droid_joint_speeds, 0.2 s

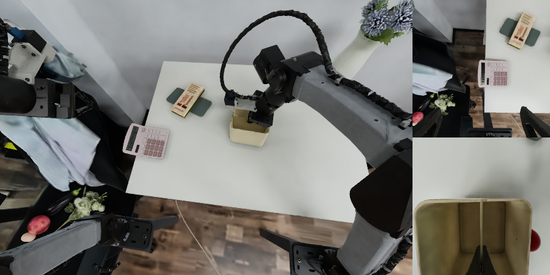R joints 27 123 107 -65 -13 -55, 383 -68 101, 2 27 -96, 99 -12 -1, 2. L joints 14 78 98 -85 6 10, 272 358 310, 44 0 -90, 3 -100 1, 93. Camera 97 12 614, 38 10 -92, 12 -99 -6

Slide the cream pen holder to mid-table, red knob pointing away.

[0.02, 0.12, 0.11, -0.03, -0.05, -0.14, 1.00, 0.00, 0.00, 0.00, 0.00, 0.00, 0.00, 0.00]
